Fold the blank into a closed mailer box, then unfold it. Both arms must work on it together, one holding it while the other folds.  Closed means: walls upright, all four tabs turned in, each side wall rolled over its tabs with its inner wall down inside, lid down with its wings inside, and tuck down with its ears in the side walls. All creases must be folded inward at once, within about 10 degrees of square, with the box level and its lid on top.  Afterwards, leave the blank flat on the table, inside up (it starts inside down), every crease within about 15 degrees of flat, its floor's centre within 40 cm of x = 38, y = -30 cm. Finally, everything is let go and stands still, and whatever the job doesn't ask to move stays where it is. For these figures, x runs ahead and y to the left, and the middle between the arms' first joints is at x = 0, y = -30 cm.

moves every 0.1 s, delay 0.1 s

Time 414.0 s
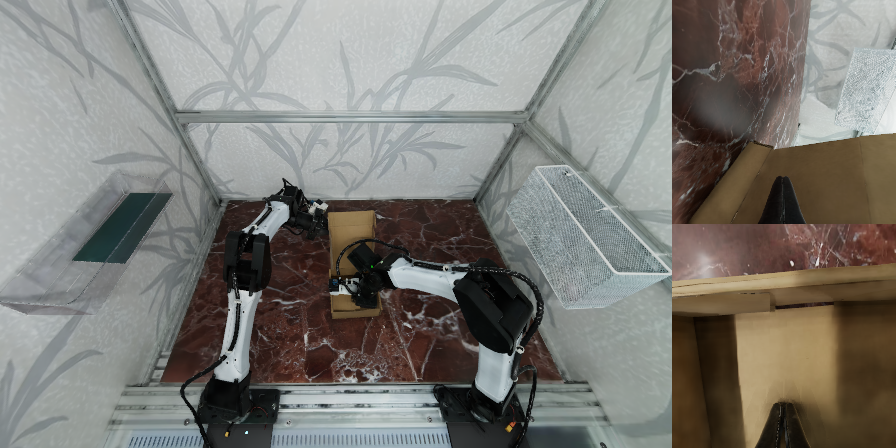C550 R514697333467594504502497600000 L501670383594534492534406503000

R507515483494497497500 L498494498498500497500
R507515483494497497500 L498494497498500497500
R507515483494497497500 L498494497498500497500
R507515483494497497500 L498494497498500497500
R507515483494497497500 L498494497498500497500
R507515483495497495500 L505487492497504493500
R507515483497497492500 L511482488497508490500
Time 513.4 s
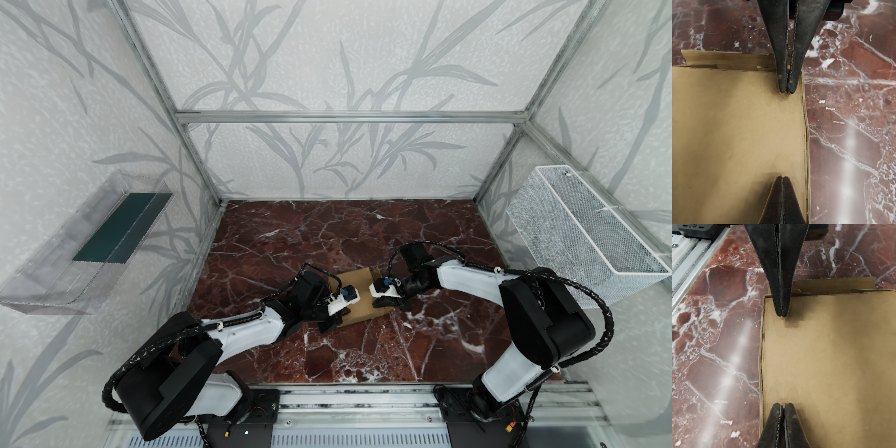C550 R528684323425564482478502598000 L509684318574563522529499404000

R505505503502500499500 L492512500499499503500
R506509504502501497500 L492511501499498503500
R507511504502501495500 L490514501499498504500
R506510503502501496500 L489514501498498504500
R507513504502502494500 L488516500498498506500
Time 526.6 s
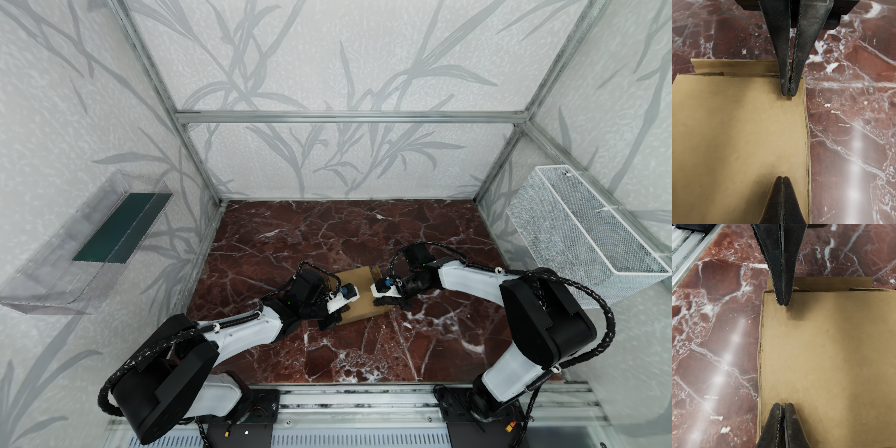C550 R529685324424564485478497598000 L509681320575562524529503404001

R509513489495501494500 L473490505499503497507
R509513489495501494500 L470493500499505497509
R509513489495501494500 L468497495498508496509
R509513489495501493500 L472497495498508496505
R508513489495501493500 L472503494499507495521
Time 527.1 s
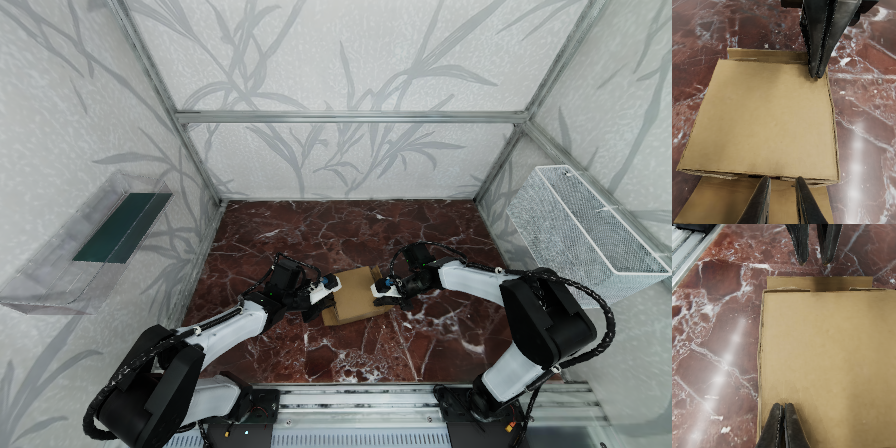C550 R529685324424564485478497598000 L496679326576560526532501405019

R508513489495501494500 L474509493500508494521
R509513489495501494500 L470513495501507493531
R508513489495501494500 L471515496500506493520
R508513489495501494500 L480510493501507493510
R508513489495501494500 L491510492502508494500
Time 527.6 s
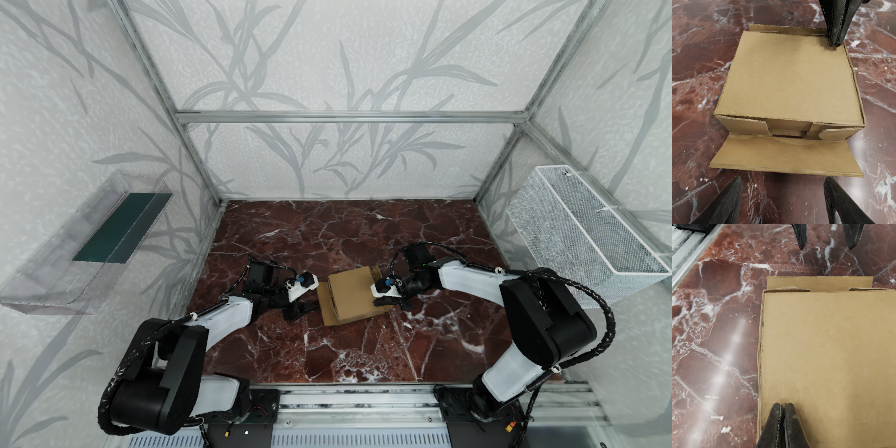C550 R529685324424564485478497598000 L483683329579556525531499405059

R508513489495501493500 L499512490501507495500
R508513489495501494500 L502513491501506495500
R508513489495501494500 L502507493501504496500
R508513489495501494500 L502504497502503496507
R508513489495501494500 L502503498502502496507
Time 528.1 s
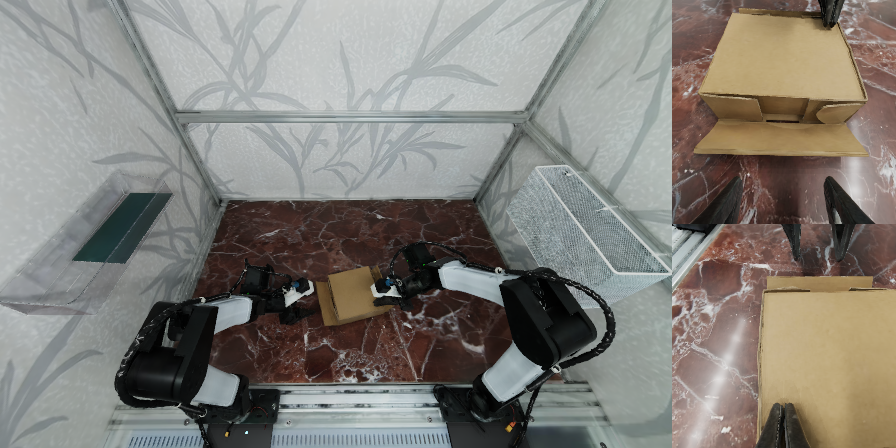C550 R529685324424564485478497598000 L481689327581554522527498404060

R508513489495501494500 L501506497501502496500
R508513489495501494500 L501507496501502496500
R508513489495501494500 L501505497501502496500
R508513490495501494500 L501504497501502496500
R508513489495501494500 L501501497501502497500
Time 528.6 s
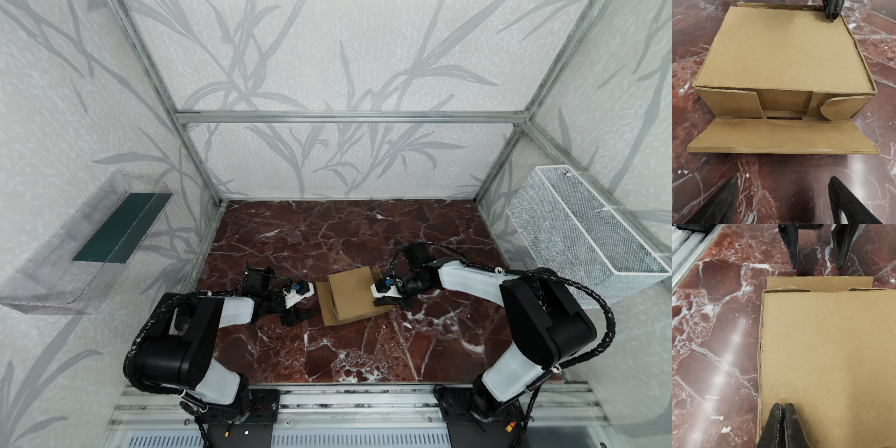C550 R529685324424564485478497598000 L481692327582553522527499404065

R508513489495501493500 L501499496501502497500
R508513489495501493500 L501498496500502497500
R508513490495501494500 L500498495500502497500
R508513490495501494500 L500498495499502497500
R508513490495501494500 L500498495499502497500
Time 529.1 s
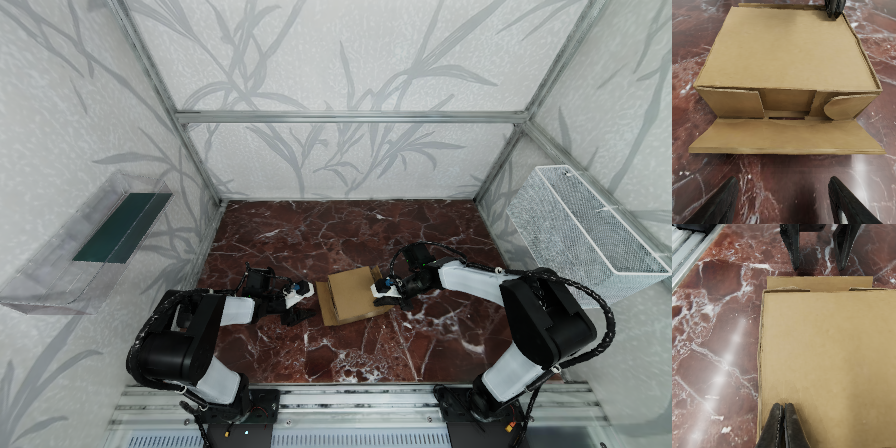C550 R529685324424564485478497598000 L481692328582553523526500404065

R508513490495501494500 L501499495499502497500
R508513490495501494500 L501499495499502497500
R508513490495501494500 L501499494499502497500
R508513490496501494500 L501498495499502497500
R508513490496501494500 L501498495499502497500
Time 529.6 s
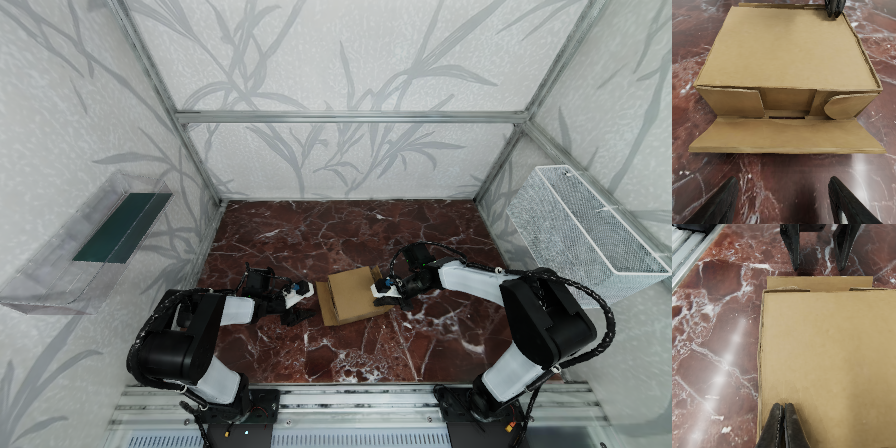C550 R529685324424564485478497598000 L481693328582553522526500404065

R508513490495501494500 L501498495499502497500
R508513490496501494500 L501498495499502497500
R508513490496501494500 L501498495499502497500
R508513490496501494500 L500499495
R508513490495501494500 L500500495
R508513490496501494500 L500501496
R508513490496501494500 L500501496
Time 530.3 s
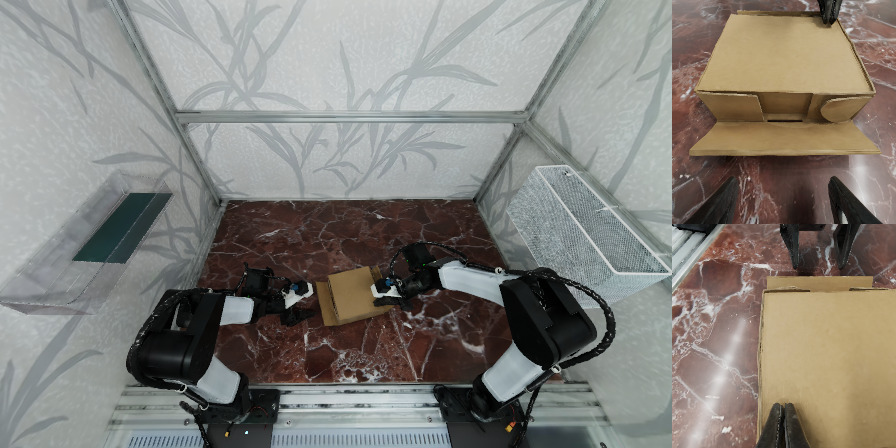C550 R529685324424564485478497598000 L481692328584551522525500403065

R508513490496501493500 L500502496
R508513490496501493500 L500502496
R508513490496501494500 L500502497
R508513490496501494500 L500502497
R508513490496501494500 L500502497
R508513490496501494500 L500502497
R508513490496501494500 L500502497
R509514491496501493500 L504508496
R509514492497501493500 L509513496
R510515493497501492500 L512511499
R510516494497502492500 L515504505
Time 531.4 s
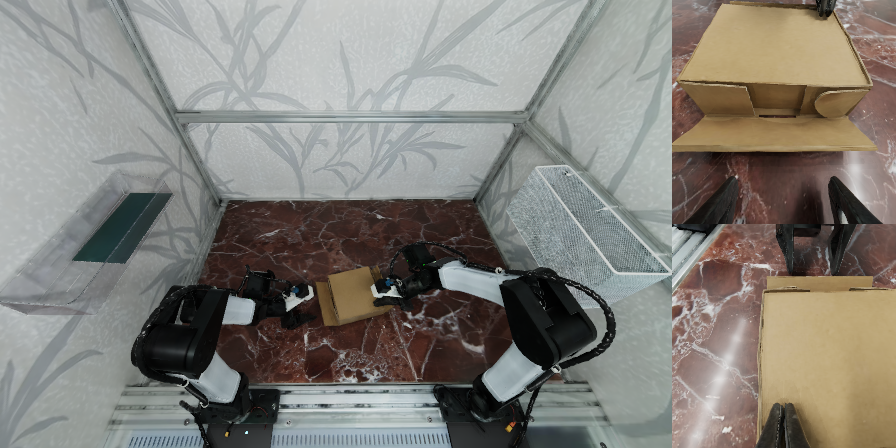C550 R529685324424564485478497598000 L482695325584551519524497403065

R511516495498502491500 L514497512504498501500
R511517496498502491500 L514497513504497501500
R511517496498502491500 L513495513503496502500
R511517496498502491500 L512492513502496502500
R511517496498502491500 L511488513502496502500
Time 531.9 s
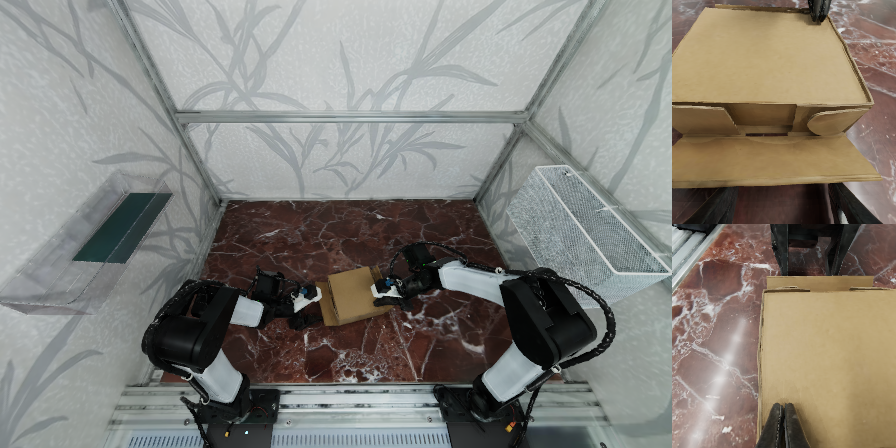C550 R529685324424564485478497598000 L488695325585550518522496403065

R511517496498502491500 L511484515503497501500
R511517496498502491500 L508483516505497500500
R511517496498502491500 L508484516505497500500
R511517496498502491500 L508486515504497501500
R511517496498502491500 L510485515505497501500
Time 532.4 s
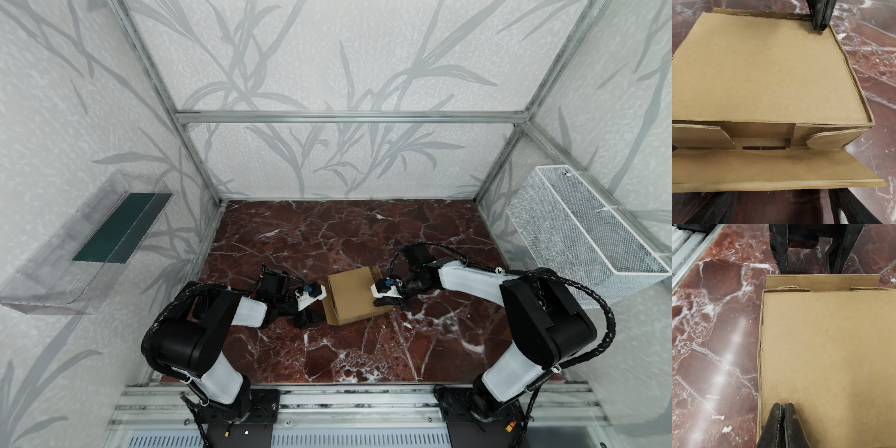C550 R529685324424564485478497598000 L491694325584551517523494403065

R511517496498502491500 L508485515505497501500
R511517496498502491500 L508486515505497500500
R511517496498502491500 L509486515505497500500
R511517496498502491500 L511485516505498500500
R511517496498502491500 L509486516506498500500
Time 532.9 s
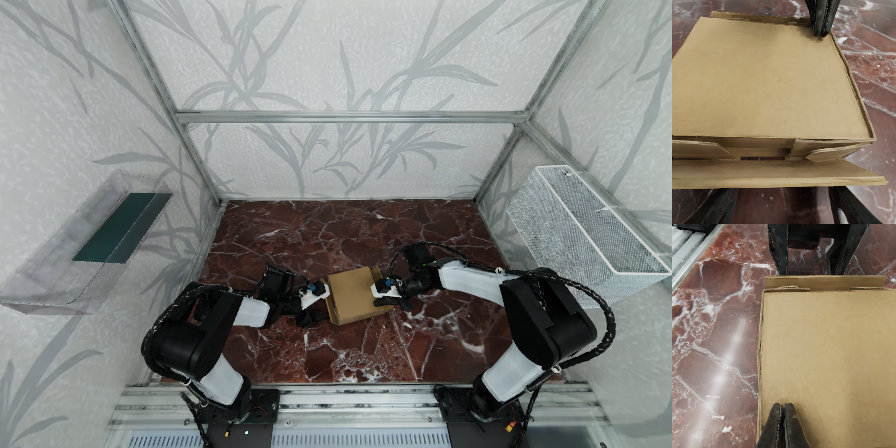C550 R529685324424564485479497598000 L493693326584552517523494403065

R511517496498502491500 L507486516506497500500
R511517496498502491500 L504488514506497500500
R511517496498502491500 L504488514506497500500
R511517496498502491500 L504488514506498500500
R511517496498502491500 L504488514506498500500
